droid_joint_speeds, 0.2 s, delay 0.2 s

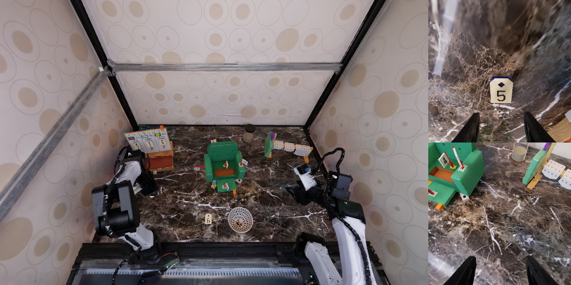R joints -17 42 41 -50 -30 -33, 222 -281 178, 66 34 -67, 47 -88 1, 55. L joints 13 93 57 -53 5 -104, 268 355 50, 5 -9 -99, 88 48 0, 52. Camera -123 63 884, 64 -1 -77, -1 -100 1

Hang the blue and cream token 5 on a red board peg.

[0.00, 0.00, 0.00, 0.00, 0.00, 0.00, 0.42, 0.01, 0.11, -0.12, 0.22, 0.03, 0.03, 0.46]
